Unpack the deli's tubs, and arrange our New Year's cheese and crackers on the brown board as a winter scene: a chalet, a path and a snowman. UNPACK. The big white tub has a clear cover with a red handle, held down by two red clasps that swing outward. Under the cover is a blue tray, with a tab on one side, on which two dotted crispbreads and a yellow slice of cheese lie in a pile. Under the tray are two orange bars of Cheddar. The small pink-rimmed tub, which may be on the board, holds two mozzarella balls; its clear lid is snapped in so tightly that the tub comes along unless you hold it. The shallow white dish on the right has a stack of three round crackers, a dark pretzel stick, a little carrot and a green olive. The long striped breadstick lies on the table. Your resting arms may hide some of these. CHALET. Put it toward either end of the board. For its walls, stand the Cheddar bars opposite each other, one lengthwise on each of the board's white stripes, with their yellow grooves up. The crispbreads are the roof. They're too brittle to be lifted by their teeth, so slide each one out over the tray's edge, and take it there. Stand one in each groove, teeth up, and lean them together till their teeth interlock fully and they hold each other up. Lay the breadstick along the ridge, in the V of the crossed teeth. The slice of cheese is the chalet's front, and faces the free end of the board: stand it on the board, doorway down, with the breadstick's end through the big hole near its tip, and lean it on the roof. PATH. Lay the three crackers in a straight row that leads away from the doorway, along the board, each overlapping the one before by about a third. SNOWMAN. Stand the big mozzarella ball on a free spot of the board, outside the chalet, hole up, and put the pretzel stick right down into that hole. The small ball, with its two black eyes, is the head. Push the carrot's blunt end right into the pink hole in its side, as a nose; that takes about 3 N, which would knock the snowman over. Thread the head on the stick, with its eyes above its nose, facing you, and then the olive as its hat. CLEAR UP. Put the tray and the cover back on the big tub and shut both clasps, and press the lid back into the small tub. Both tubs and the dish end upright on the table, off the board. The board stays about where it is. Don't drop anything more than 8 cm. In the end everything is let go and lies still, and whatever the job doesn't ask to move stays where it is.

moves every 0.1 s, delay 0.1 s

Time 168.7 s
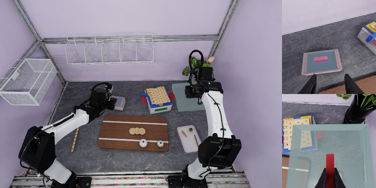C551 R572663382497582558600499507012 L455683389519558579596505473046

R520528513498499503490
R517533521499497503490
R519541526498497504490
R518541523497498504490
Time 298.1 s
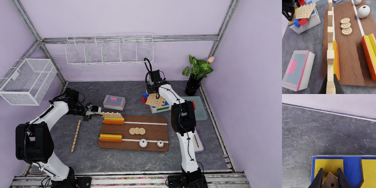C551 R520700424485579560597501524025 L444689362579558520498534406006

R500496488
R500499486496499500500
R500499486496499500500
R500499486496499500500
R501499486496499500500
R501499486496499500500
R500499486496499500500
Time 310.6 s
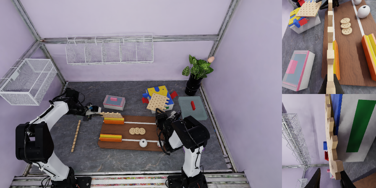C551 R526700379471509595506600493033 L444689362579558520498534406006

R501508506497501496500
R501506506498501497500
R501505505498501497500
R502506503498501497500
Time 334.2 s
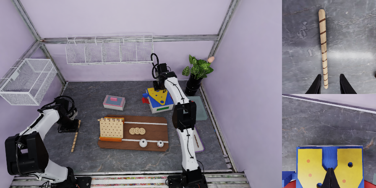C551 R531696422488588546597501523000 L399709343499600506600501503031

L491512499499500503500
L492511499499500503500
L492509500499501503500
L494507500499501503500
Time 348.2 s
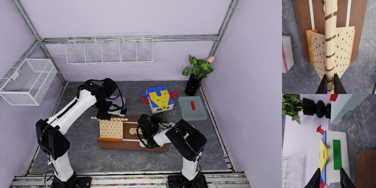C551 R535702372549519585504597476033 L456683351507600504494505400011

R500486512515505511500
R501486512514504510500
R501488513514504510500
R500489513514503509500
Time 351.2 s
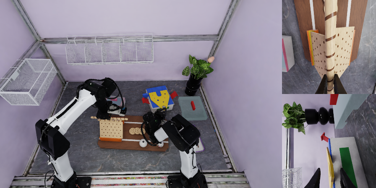C551 R541701380555511583492599492033 L456682351508600505494505400011

R495502504499496500500
R496503503498497499500
R496503503498497499500
R496503503498497499500
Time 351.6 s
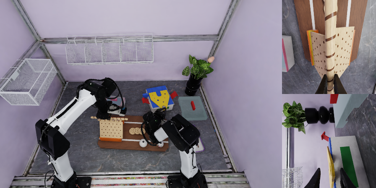C551 R540701380554511583492599492033 L456682351508600505494505400011

R496503502498497500500
R498502501
hold
hold
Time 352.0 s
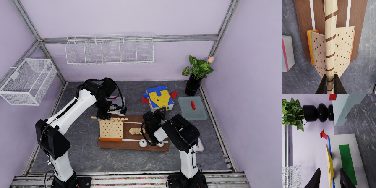C551 R539701381552512585492599491033 L456682351508600505494505400011

hold
hold
hold
hold
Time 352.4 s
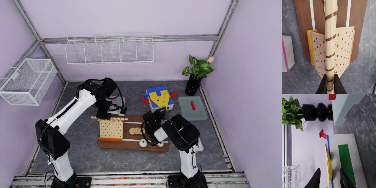C551 R539702381552513585493599490033 L456682351508600505494505400011

hold
R500498500
R500498500 L499501500
R500498500 L499502500
R500498500 L500502500
R500498500 L500502500
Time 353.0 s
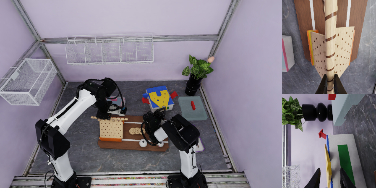C551 R539702381552513585493599489033 L456682351508600505494505400011

R500498500 L500502500499500500521
R500498500 L500502500499500500521
R500498500 L500502500499500500517
R500498500 L500502500
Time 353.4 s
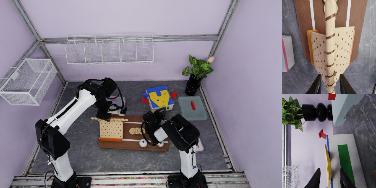C551 R539702381552513585493599489033 L456682351508600505494505400030

R500498500 L500502500
L500502500
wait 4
L500493499500500499500
L500484499
L500471498505500496500
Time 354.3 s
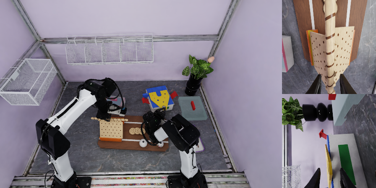C551 R539702381552513585493599490033 L456682351507600504494505400030

L500462497509500494500
L498467485512500497490
L497466475515500499490
L496479465519499503482
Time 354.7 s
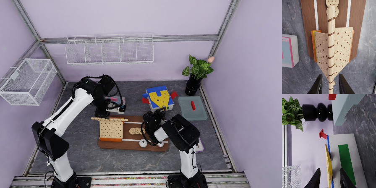C551 R539702381552513585493599490033 L455675350510599510494511401024

L498494461520498506487
L498501477516496505493
L500510489518494502500
L502518496521494500500
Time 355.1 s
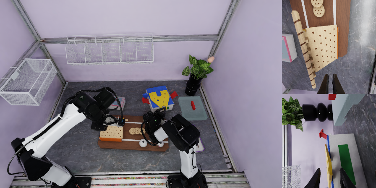C551 R539702381552513585493599490033 L455674336505598521489521403007

L501520494520495500500
L506518493522496498493
L509518498525495496493
L507514501521494496500
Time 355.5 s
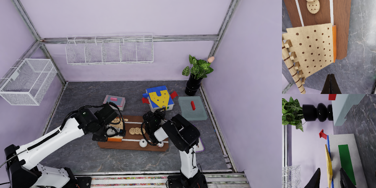C551 R540702381552513585493599490033 L454684329500594533488533406000

L507512507518495495500
L508509514516494494500
L506514514513495495500
L506515514510497495500
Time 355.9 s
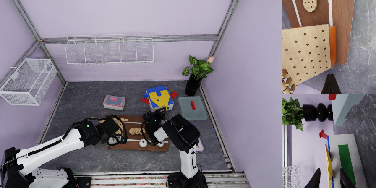C551 R540702381552513585493599490033 L455691328498591542489542410000

L507506513509498494500
L507505512508498495500
L506505512508498496500
L504508511507498497500
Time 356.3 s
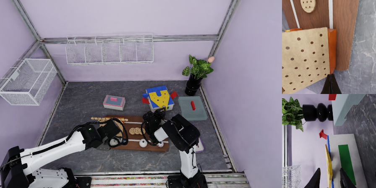C551 R540702381552513585493599490033 L455697329499589545490545411000

L503506510506499498500
L503504510505499498500
L503504510505499498500
L502505510505499498500
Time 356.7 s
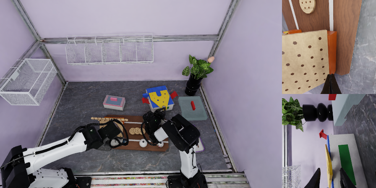C551 R540702381552513585493599490033 L456700330500588547491546412000

L501507508505499499500
L501507509505499498500
L502505508505499498500
L502502508505499498500
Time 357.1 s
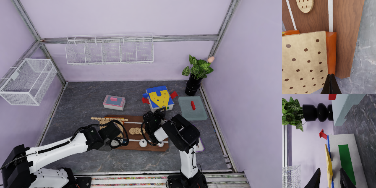C551 R540702381552513585493599490033 L456703330500588547492547412000

L503499507504499499500
L502498507504499499500
L501497506504499499500
L501496506504499499500
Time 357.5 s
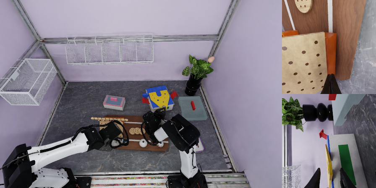C551 R540702381552513585493599490033 L456704331500588547492547412000

L501496506504499498500
L501496506504500499500
L500496505503500499500
L500497503
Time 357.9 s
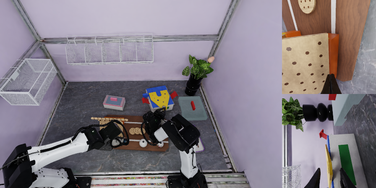C551 R539702381552513585492599490033 L457704332501587549493549413000

L499498501
hold
hold
hold
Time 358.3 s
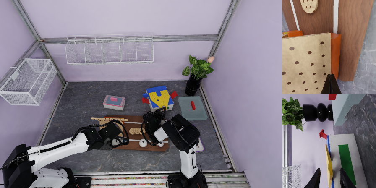C551 R539702381552513585492599490033 L456703333501587550492550414000

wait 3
L500501502
L500502505
L501503507501500500500
L502504507
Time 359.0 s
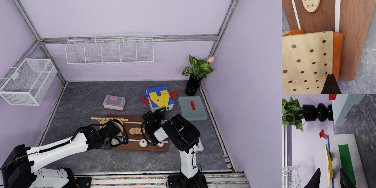C551 R539702381552513585492599490033 L456703334501586550493550414000

L503505506
L502506505
L502507504
L502508503
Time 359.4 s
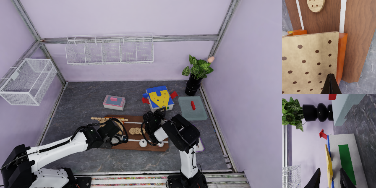C551 R539702381552513585492599490033 L456703335502585552494552415000

L502508503
L502508503
L502508502
L502507501
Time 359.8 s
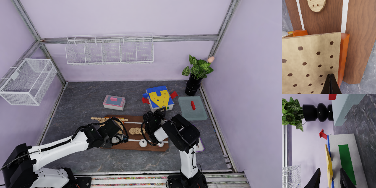C551 R539702381552513585492599490033 L456703336502585552493552415000

L502507500
L501507500
L501507500
L501506499
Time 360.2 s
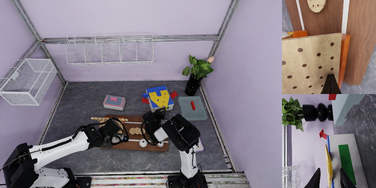C551 R539702381552513585492599490033 L456704337501585552493552415000

L501503499
L501501499
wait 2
L501501500
L501501501
L501501502
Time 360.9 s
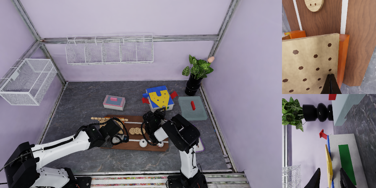C551 R539702381552513585492599490033 L456705337501586551493551414000

L500501502
L500501503
L500501503
L500500502
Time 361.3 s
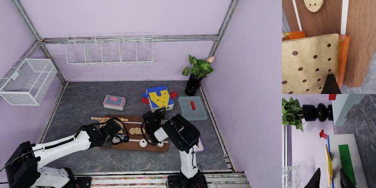C551 R539702381552513585492599490033 L456705337501586551493551414000

hold
hold
hold
hold
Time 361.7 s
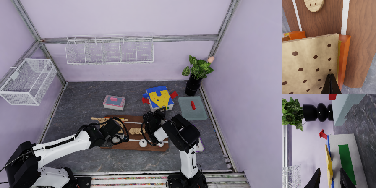C551 R539702381552513585492599490033 L457706337501586551492551414000

hold
R500500500500500499467 L499492494
R500500500500500500467 L498483487
R500500500500500500486 L495469485
R500501500500500499495 L494454487501498499500
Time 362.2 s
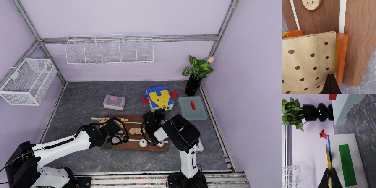C551 R539702381552512585492599490006 L456705336500587550492550414000

R500501500500500499495 L494448492502498498500
R501501500500500500495 L487450494499496497514
R501502499 L478456492495496497509
R500502499 L478465492494496497506
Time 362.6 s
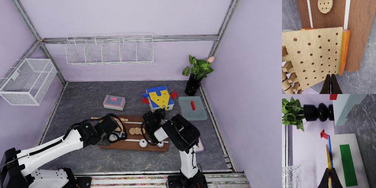C551 R539701381552512585493599491006 L456693335502586551494552415002

R500491499 L471465493490494492515
R499480498 L467466493486494488517
R499465496 L466466496486493485516
R497456495 L473468496487495483507
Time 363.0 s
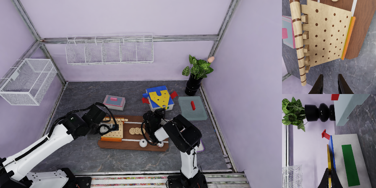C551 R540698381552512585493599491005 L444681337504590544509543410026

R497462495 L484476492488499485500
R494463493497499497496 L488479496489499483500
R493465490494497495496 L489479501490499481500
R494472491494497495496 L494484502492500484500
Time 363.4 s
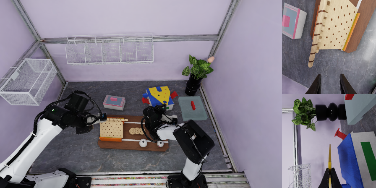C551 R539685380551512585492599491005 L435674339514592536525532409031

R492467491492495493496 L497485505494500483500
R490466490489492489496 L499484506495500481500
R490469490489491489496 L497483508496499482500
R488465489488489488496 L496482514498498480500
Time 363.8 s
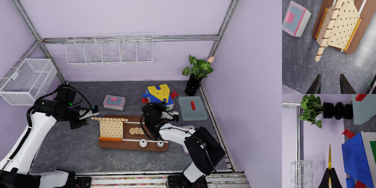C551 R537676377549513586498599486005 L431672342525592532533523409031

R486465489486487487496 L498483517499498478500
R486472491486488488496 L500485515500498481500
R485473489486487487496 L501488521502497480500
R485477487485486485496 L501490529505497478500
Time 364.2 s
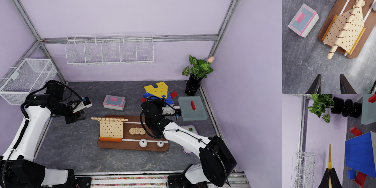C551 R534662374541517589510597477005 L426669349538587532545513412031

R487484489486488487496 L501490527506497481500
R488484489487487488496 L500494533507497481500
R488485488487487488496 L501495535508496480500
R488487488489487489496 L499498533507496481500
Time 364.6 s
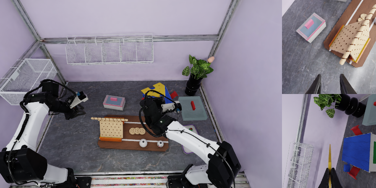C551 R531657372535523591523592468005 L423670356548579537552509415031

R485483486488486488496 L502498522504497485500
R485481485487484487496 L507494511503500490500
R483480484486482485496 L509491504503501493500
R484482482486481484496 L508493501501501495500
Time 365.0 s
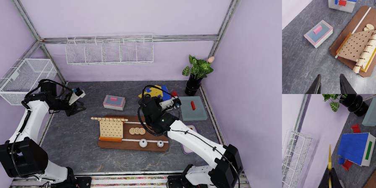C551 R526652368525530592540583461005 L421671365555571544557506418031

R484486480486481483496 L507494499501501495500
R483488480485481483496 L507495498500501496500
R483489480485480483496 L506496498500501497500
R484490481486480483496 L504497498
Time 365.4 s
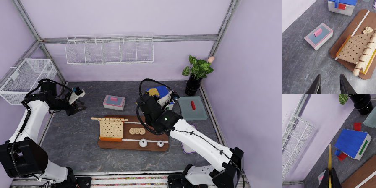C551 R521646363514539591559571461005 L422670365557569544557506418031

R483496481485480482496 L503498498
R482500481485479482496 L501498498
R481503482485479482496
R481505481485479482496
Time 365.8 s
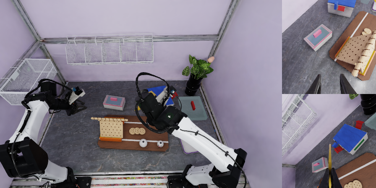C551 R517642358504548588575556466005 L423670365558568544557505418031

R481512481486478482496
R481517481486478482496
R481526480487478483496
R480530481487478484496
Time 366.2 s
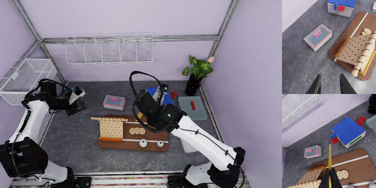C551 R512644353496558581589538477005 L423670365558568544557504418031

R477532483489479486496
R476537485489481486496
R471540489492486490496
R466541494494491494496
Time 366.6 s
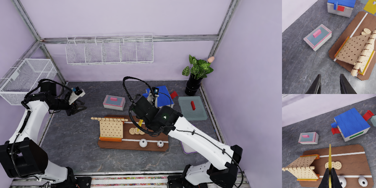C551 R506652348490567574597524491005 L423669365558568544557504418031

R472531497497496498496
R471526501
R473522502
R475520503500501503496
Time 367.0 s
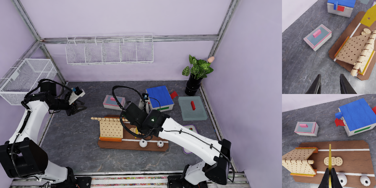C551 R499662346489571570598517497005 L423669365558568544557504418031

R478520503500502503496
R482517503501502503496
R485515502501502503496
R488511502501502502496
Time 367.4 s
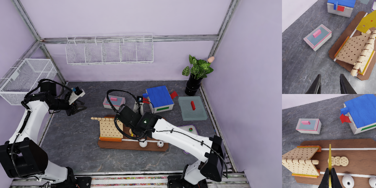C551 R493668347488571569598518498005 L423669365558568544557504418031

R489510502501502502496
R490510502501502502496
R491510502501503502496
R491511502501503501496
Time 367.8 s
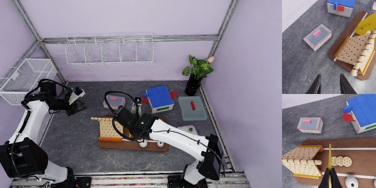C551 R490670347487571569598519498005 L423669365558568544557504418031

R491512501
R493510501
R496507501
R498505502
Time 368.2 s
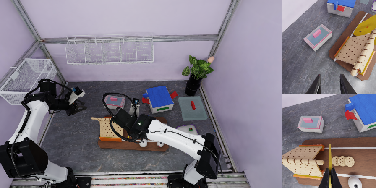C551 R488672347487571569598519498005 L423669365558568544557504418031

R499505502
R499505501
R499505501
R499505501
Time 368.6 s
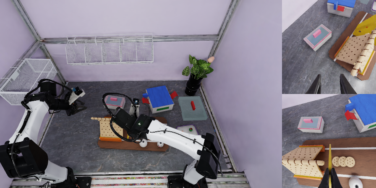C551 R488672347487571570598520497005 L423669365558568544557504418031

R499503501
hold
hold
hold
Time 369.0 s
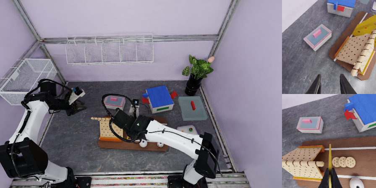C551 R488673347489570570598520496005 L423669365558568544557504418031

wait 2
R497504500500499499496
R495507500501500497496
R495507500
R495508501
R496505502501500498496
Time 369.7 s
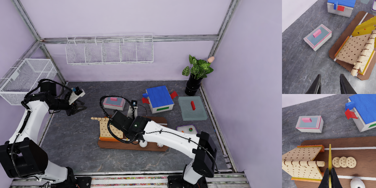C551 R487675347490570571598518496005 L423669365558568544557504418031

R497503502
R497505502500500498496
R497505501500500497496
R496506501500500497496
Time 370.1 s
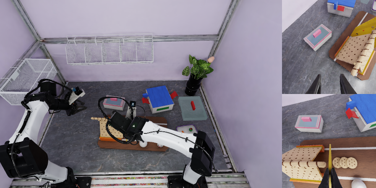C551 R486677348491570571599516496005 L423669365558568544557504418031

R496505501
R497501501
R498499501
R499499501
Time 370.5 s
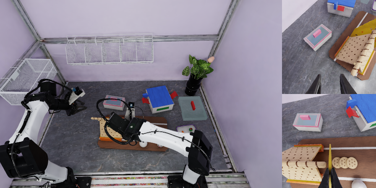C551 R485679348493570571599514497005 L423669365558568544557504418031

R499499501
R499499501
R499499501
R499499501
R499499501
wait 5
R501504499499500497496
R501508498498500494496
